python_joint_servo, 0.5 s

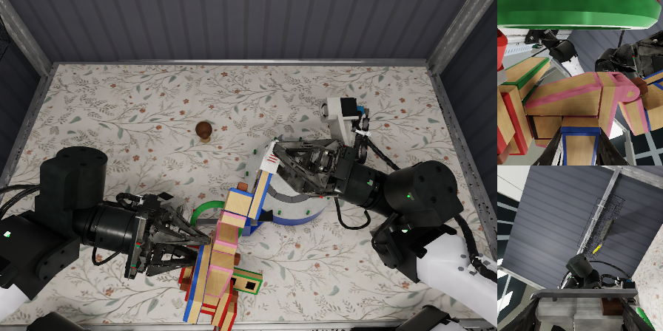R joints 29 67 30 56 -44 84, 236 -44 326, 26 93 24, 39 12 -91, 68. L joints -27 54 40 -24 71 -95, 125 63 251, -19 -96 -20, 62 -28 74, 31. Camera 3 4 709, 49 -2 -87, -1 -100 2
right.servo_j([0.503, 1.167, 0.530, 0.970, -0.769, 1.458])
right.gripper.move(0.068)
left.servo_j([-0.463, 0.947, 0.698, -0.413, 1.235, -1.660])
left.gripper.move(0.031)

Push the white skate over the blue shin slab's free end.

right.servo_j([0.481, 1.225, 0.518, 1.033, -0.803, 1.573])
right.gripper.move(0.026)
left.servo_j([-0.462, 0.953, 0.685, -0.427, 1.253, -1.644])
left.gripper.move(0.000)
